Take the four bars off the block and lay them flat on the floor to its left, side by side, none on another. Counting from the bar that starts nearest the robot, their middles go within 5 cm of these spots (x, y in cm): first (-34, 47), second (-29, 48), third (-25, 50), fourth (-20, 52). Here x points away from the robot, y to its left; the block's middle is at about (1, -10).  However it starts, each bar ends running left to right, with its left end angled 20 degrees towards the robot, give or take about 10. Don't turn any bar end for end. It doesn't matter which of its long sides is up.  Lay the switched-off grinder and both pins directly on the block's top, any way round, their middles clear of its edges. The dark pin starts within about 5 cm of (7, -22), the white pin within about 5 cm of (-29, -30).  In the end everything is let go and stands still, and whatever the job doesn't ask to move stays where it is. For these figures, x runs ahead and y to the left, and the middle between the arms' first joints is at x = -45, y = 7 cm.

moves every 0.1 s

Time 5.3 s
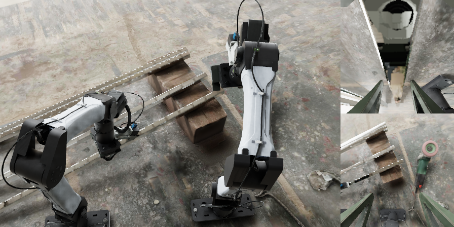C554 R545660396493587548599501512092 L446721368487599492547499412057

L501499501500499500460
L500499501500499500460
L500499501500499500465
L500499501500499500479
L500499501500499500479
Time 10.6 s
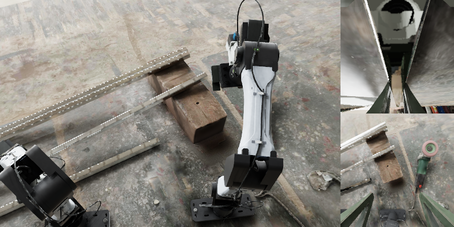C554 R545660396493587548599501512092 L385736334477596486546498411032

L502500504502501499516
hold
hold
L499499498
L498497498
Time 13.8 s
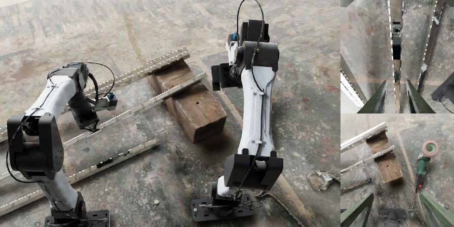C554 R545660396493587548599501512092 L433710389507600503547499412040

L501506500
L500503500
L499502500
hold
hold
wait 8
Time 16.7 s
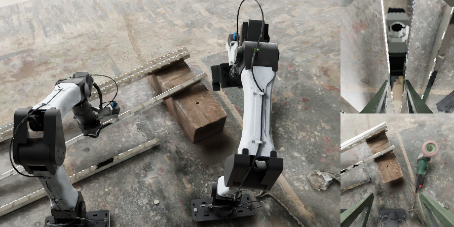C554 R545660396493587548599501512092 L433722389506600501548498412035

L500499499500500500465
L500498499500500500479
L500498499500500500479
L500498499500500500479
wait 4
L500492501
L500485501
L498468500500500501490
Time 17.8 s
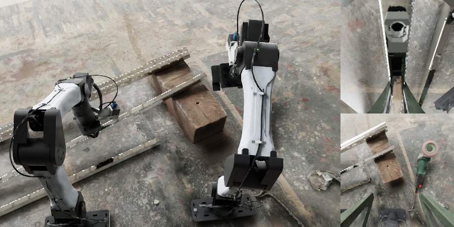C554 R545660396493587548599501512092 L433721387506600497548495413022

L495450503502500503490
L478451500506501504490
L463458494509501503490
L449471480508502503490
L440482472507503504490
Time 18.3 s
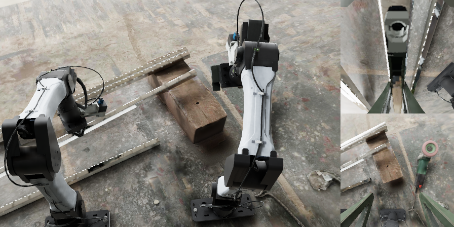C554 R545660396493587548599501512092 L422710380503600496552495414022

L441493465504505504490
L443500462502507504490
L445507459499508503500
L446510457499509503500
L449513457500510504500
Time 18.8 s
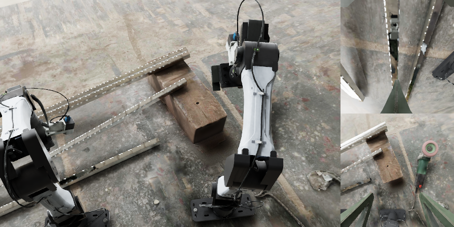C554 R545660396493587548599501512092 L398712363500600496554497416000

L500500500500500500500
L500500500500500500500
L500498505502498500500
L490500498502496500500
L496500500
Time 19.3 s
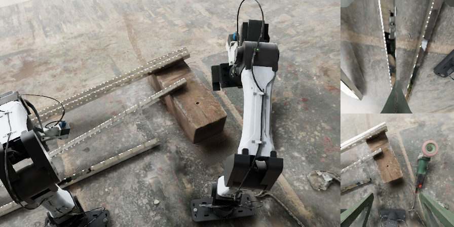C554 R545660396493587548599501512092 L396712361500600495553496416000

L497500501
L497500501
L503498505502500499540
L508496509502500499540
L523491522503499497539
L535486534505499496517
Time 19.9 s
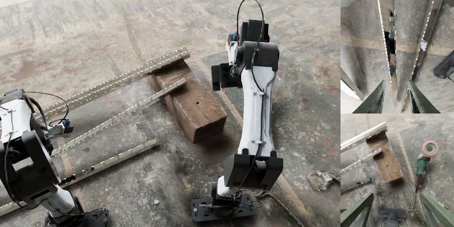C554 R545660396493587548599501512092 L400711364499600496552497414052

L546484544507498495508
L552487548507496494500
L539502536505494494500
L524515523503493494500
L510514511502494495500
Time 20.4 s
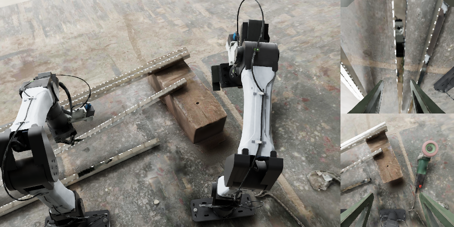C554 R545660396493587548599501512092 L415710378502600503551502414055

L507511502499496496500
L505505501500498497500
L505504502500499497500
L504504501500500497500
L504503502
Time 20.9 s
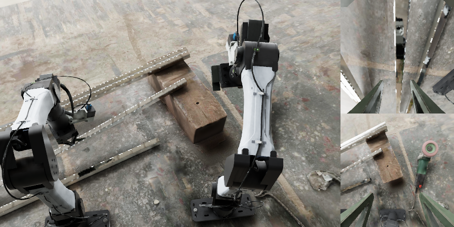C554 R545660396493587548599501512092 L415712378503600502554501416055

L504503502500500497500
L504503502
L504503502
L504503502
L504503502
L504503502
L503503501
L502502500
hold
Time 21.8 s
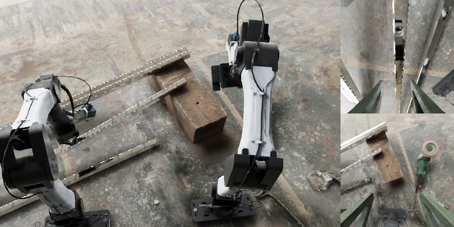C554 R545660396493587548599501512092 L416712378505600502554499416055

hold
hold
L501506500
L501512500
L502519498
L503523497
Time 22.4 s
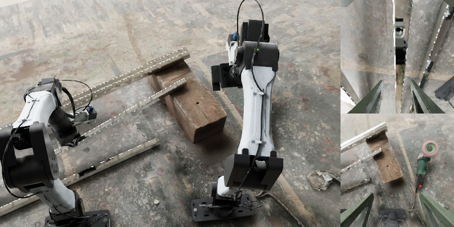C554 R545660396493587548599501512092 L417717379505600503554500416055

L503521497
L503518497
L502510498
L501505499
L501501500
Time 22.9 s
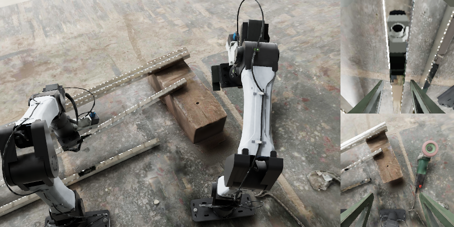C554 R545660396493587548599501512092 L417723378505600502554499416055

hold
hold
hold
L501500500500499500460
L500500500500499500460
L500500500500500500465
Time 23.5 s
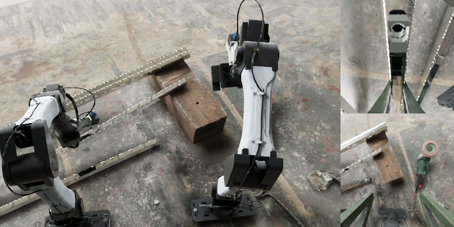C554 R545660396493587548599501512092 L417723378505600502554499416022

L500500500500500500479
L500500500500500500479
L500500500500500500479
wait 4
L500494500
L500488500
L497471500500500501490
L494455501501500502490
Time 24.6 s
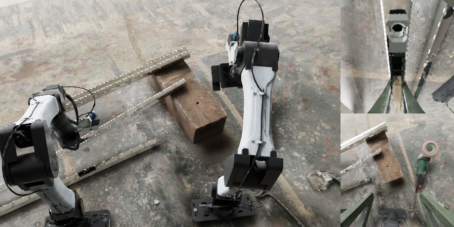C554 R545660396493587548599501512092 L418720374507600496554493416022

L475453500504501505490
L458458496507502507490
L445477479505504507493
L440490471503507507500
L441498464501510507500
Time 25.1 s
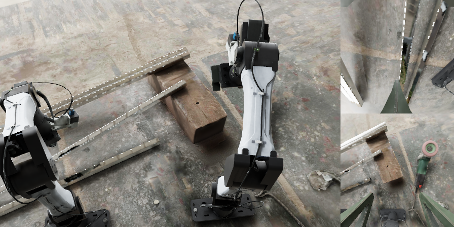C554 R545660396493587548599501512092 L402711369505600499558497418000

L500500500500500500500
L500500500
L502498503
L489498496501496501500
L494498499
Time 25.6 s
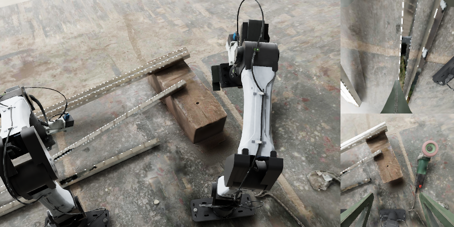C554 R545660396493587548599501512092 L401712367506600499557496418000

L496498499
L496498499
L496498499
L501498501500500501540
L507498504501501501540
L521498509501501501539
L535498514502501502517
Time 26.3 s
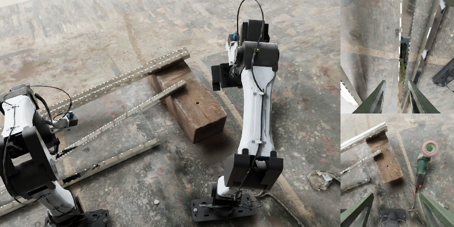C554 R545660396493587548599501512092 L405713369506600499555496416051

L537505514502500502508
L532511513503498502500
L518517506502496501500
L508521501501496501500
L501519498500496501500
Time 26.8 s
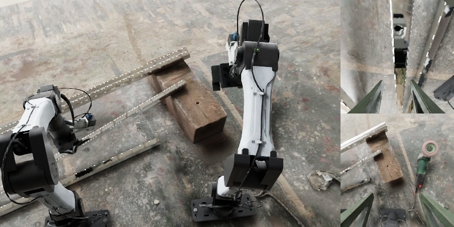C554 R545660396493587548599501512092 L416720374504600502554499416055

L500517498
L499510498
L499505498
hold
hold
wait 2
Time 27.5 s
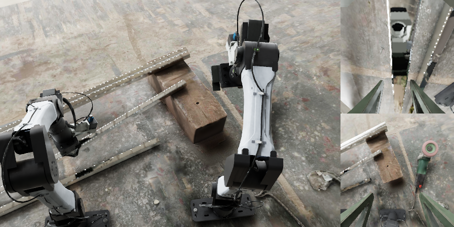C554 R545660396493587548599501512092 L416723373504600501556499417055

L499500500500500501460
L499500500500500501460
L499500500500500501465
L498500500500500501479
L498500500500500501479
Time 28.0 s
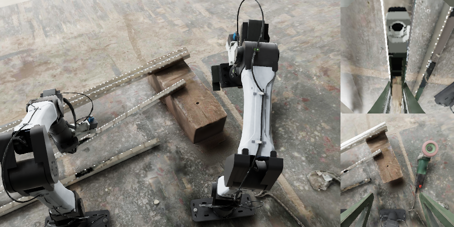C554 R545660396493587548599501512092 L416724373504600501556499417022

L498500500500500501479
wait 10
L499497500
L499493500
L499489501
L499485502
L499482503
L498479507504500501490
L497481509505500501490
L497482510505500501490
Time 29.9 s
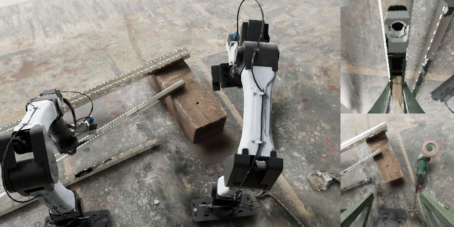C554 R545660396493587548599501512092 L416723371505600498556496417022

L497483509505500501490
L497484510505500501490
L498484509505500501490
L498484509505501501490
L498484509505500501490
L498484509505500501490
L498484509505500501490
L498484509505500501490
L498484509505500501490
L498487509505500500490
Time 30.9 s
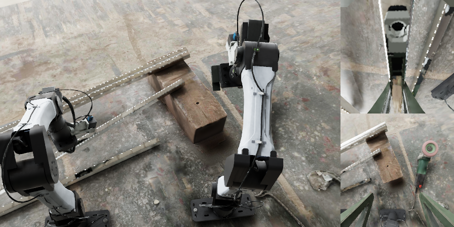C554 R545660396493587548599501512092 L415721372503600499556497417022

L500490507505500500490
L501493504503501499490
L502495502
L501495502
L502495502
L502495502
L502495502
L501495503
L501495503
L502496502
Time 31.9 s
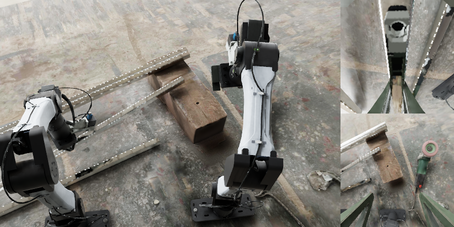C554 R545660396493587548599501512092 L415719373503600500556499417022

L502496502
L502496502
L502497502
L502497502
L502497502
L502497502
L501497502
L502497502
L502497501
L502498501
L502498501
L502499501
L502499501
L502499501
L502499501
L502499501
L502499501
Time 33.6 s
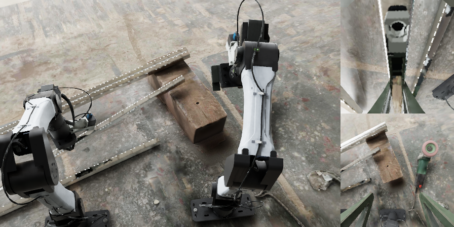C554 R545660396493587548599501512092 L415719373503600501555499417022

L502499501
hold
hold
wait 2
L500493500
L499486500500501501490
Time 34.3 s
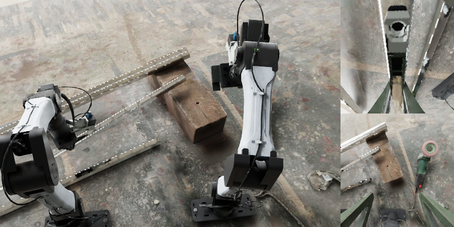C554 R545660396493587548599501512092 L416717373504600501555498417022

L493481498500502502490
L486480496500503503490
L476488491499504504490
L468497487499504504490
L464504484498504505490
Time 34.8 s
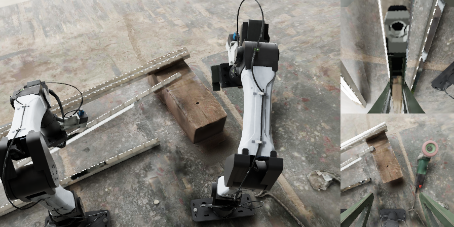C554 R545660396493587548599501512092 L409711371503600502554500416022

L463507481497505505490
L465509479496506505490
L466512477495506504490
L467514475495506504490
L469517472494506503490
